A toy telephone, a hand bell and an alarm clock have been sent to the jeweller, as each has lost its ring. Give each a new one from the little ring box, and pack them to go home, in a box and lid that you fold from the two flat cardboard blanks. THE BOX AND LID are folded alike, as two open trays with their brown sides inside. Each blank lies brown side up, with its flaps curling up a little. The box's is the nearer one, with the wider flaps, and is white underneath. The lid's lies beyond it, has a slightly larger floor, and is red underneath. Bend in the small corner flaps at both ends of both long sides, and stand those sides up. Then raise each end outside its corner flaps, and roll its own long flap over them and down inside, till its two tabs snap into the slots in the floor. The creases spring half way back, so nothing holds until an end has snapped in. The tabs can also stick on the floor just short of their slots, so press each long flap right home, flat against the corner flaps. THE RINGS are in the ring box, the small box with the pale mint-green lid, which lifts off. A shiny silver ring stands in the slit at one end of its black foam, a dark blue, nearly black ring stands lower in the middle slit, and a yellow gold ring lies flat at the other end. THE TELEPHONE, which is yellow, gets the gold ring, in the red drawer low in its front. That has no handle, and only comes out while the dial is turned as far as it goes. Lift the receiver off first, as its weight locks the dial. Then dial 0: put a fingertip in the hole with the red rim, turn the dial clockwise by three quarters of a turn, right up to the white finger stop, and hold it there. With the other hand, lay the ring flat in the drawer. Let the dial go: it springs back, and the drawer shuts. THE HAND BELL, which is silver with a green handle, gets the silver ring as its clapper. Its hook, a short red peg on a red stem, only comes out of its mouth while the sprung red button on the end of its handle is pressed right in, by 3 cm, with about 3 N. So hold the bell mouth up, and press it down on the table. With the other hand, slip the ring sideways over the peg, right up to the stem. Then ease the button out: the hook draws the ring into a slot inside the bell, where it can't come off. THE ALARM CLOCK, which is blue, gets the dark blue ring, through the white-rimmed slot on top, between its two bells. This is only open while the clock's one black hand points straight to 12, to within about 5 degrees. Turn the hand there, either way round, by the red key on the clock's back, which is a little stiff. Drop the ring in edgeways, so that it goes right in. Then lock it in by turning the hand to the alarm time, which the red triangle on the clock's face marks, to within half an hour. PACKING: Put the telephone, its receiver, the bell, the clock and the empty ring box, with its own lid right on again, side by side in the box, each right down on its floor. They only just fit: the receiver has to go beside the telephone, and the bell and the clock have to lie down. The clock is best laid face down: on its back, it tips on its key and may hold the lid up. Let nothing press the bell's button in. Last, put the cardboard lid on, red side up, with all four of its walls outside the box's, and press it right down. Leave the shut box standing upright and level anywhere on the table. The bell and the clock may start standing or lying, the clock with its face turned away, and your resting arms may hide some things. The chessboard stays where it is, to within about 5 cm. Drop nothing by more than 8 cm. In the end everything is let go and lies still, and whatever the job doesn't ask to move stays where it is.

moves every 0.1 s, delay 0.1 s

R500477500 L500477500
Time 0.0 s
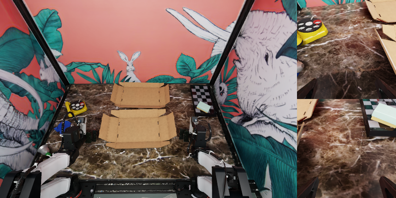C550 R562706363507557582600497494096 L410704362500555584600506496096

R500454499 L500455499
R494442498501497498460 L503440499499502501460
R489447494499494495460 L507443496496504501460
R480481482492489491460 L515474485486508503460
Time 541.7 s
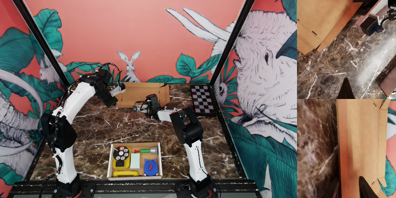C550 R495713412467564570504427569030 L451678387526594521562500422000

R500508504497499498500
R502507501497499498470
R503506498497499498470
R503505497498499498489
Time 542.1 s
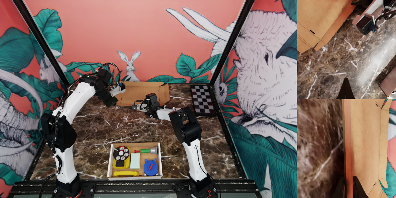C550 R494713414467564569504428569007 L451678387526594521562500422000

R503506497498499498500
R503505497
R503505497
R503505497
R503505497
R503505497
R503505497
R502505497
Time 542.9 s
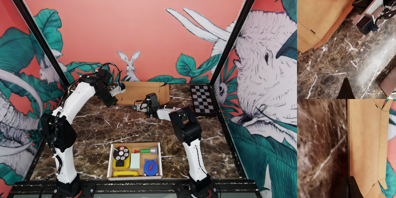C550 R494713414467564569503428569003 L451678387526594521562500422000

R502505496
R502505497
R502505496
R502505496
R502505496
R502505497
R502505497
R502505497
R502505497
R502505497
R505504492496497497498 L510511501
R508504488494493494498 L521521501
R510504484492490492498 L529529501
R512504479490488490498 L535532503
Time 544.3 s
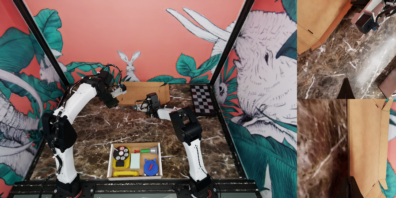C550 R495714414466565568502428569003 L452680387526594520562499422000

R513503475489486489498 L535534507
R513505472489485488498 L532537510502497500500
R515507467487482487498 L522531510501497501500
R518509463485480486498 L512525510500497501500
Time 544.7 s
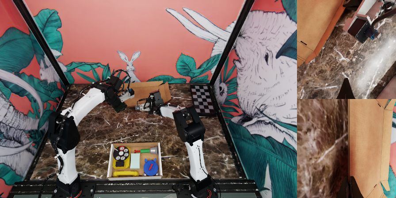C550 R497712412463569562493431572003 L463687385528594521560500420000

R520510458483478486498 L504516509500497501500
R522513453482476486498 L501513508
R523515449481475486498 L500514506499498502500
R524515447480475487498 L500515504498498502500
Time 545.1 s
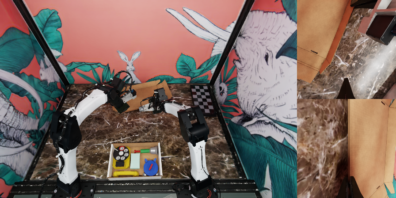C550 R502710408457576549476438575003 L466689386528593522561500421000

R525515445480474489498 L500515504498498502500
R527515443480474490498 L500515504498498502500
R528514441480475492498 L500514504498499502500
R526511444481477494498 L500515504498499502500
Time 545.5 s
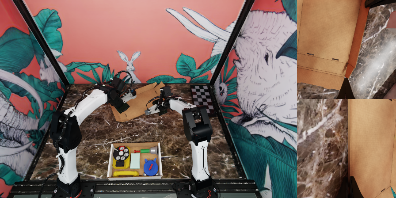C550 R508711399451582529459449576003 L466689386528593522561500421000

R521508452485481495498 L500514504498499502500
R513506465485486492498 L500515504498499502500
R507507475483491489498 L500515504498499502500
R503509483480495487498 L500515504498499502500
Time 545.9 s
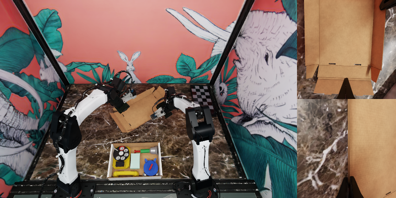C550 R514712391451586512446459574003 L466689386528593522561500421000

R500512484478497485498 L500515504498499502500
R500513482476498484498 L500515504498499502500
R501514480475499483498 L500513504498499502500
R503516478474499482498 L500508503
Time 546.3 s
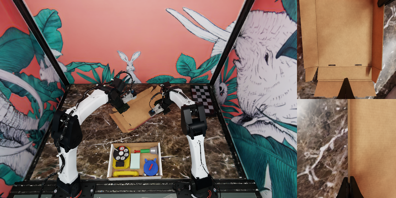C550 R512712394459591499440474576003 L466692387527594521561500421000

R504518476473500480498 L500501502
R505516475479501484498 L500497502
R506514475485501489498 L500497502
R506512475490501492498 L500497502
